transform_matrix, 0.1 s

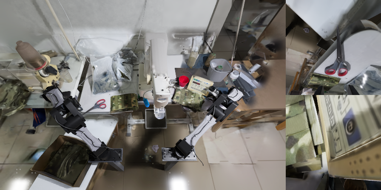R 399 -507 16, 51 52 -68, 78 -62 11, 9. L 288 416 106, 20 -31 -93, 83 56 -1, 35. Camera -192 -28 985, 54 1 -84, -1 -100 -3
right matrix: 0.365 0.777 0.512 0.399 0.584 -0.620 0.524 -0.507 0.725 0.108 -0.681 0.016; gripper: 0.009
left matrix: -0.521 0.829 0.204 0.288 0.767 0.560 -0.312 0.416 -0.373 -0.006 -0.928 0.106; gripper: 0.035

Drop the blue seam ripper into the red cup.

right matrix: 0.389 0.751 0.534 0.378 0.569 -0.652 0.502 -0.526 0.725 0.109 -0.680 0.020; gripper: 0.004
left matrix: -0.522 0.828 0.203 0.288 0.767 0.560 -0.313 0.416 -0.373 -0.008 -0.928 0.106
